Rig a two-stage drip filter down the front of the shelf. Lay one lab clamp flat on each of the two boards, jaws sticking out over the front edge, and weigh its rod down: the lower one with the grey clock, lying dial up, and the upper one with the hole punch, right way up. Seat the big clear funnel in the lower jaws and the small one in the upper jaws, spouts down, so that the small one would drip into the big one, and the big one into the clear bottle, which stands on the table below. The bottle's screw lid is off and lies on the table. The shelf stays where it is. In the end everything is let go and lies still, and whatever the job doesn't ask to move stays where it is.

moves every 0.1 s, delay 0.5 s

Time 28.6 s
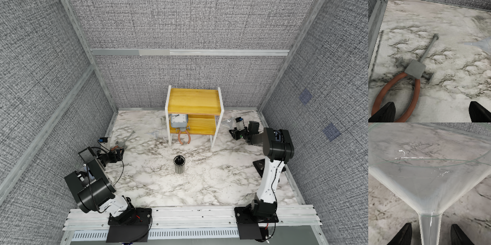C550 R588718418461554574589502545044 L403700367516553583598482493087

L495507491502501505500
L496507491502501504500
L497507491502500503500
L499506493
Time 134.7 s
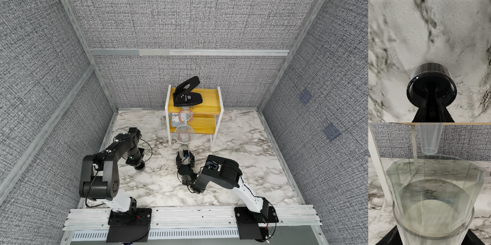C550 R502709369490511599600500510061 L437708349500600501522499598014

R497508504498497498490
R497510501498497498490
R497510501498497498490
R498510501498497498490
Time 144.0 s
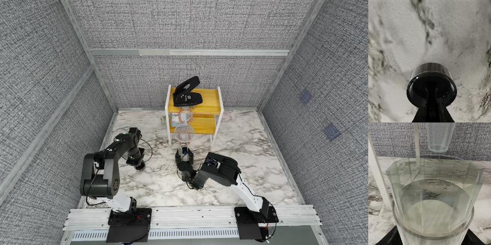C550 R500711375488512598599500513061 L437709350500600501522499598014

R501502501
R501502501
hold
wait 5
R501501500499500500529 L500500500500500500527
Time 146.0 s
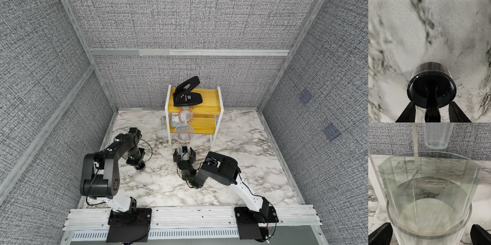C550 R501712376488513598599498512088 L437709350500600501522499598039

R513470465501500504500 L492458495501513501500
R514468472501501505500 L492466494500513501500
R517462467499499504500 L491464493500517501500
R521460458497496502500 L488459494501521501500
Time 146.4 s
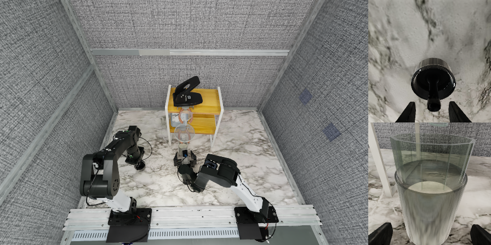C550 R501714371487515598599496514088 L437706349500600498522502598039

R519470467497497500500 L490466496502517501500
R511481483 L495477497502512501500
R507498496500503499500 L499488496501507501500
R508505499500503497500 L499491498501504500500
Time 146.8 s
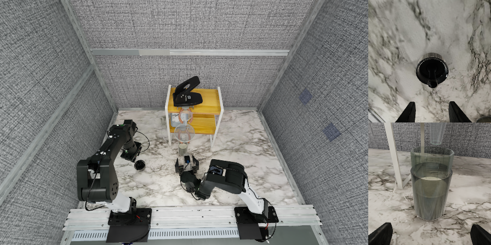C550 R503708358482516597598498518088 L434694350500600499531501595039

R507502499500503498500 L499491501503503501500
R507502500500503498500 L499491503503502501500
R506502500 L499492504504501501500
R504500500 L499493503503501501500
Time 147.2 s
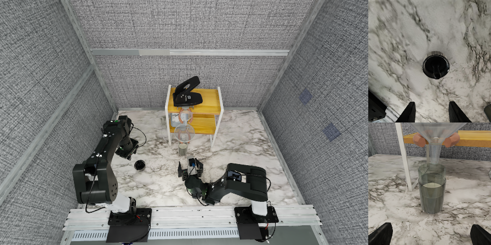C550 R506698348476517596597502524088 L432686349500600499544501590039

R502499500 L500497502
L500499501
hold
hold
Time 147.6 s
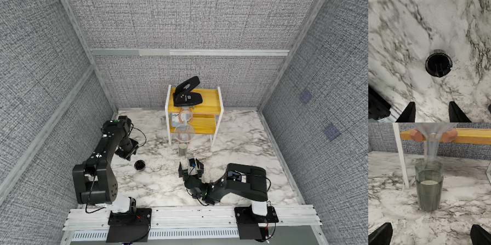C550 R507699349478518596598500522088 L432686348500600498546501589039

hold
hold
hold
hold
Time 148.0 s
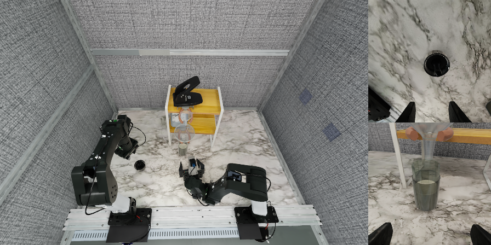C550 R508699349480518596598499521088 L432684348500600500547500588039

hold
hold
hold
hold
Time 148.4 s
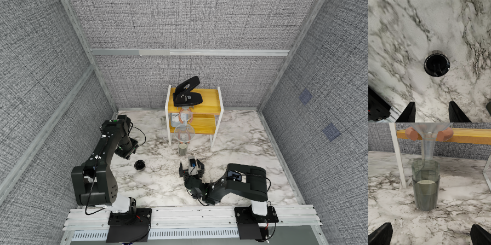C550 R508699349480518596598499521088 L432684348499600500547500588039

hold
hold
hold
hold
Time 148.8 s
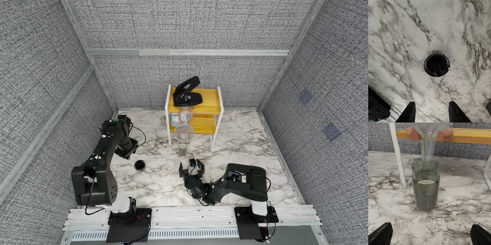C550 R508699349480518596598499521088 L432684348499600500547500588039

done
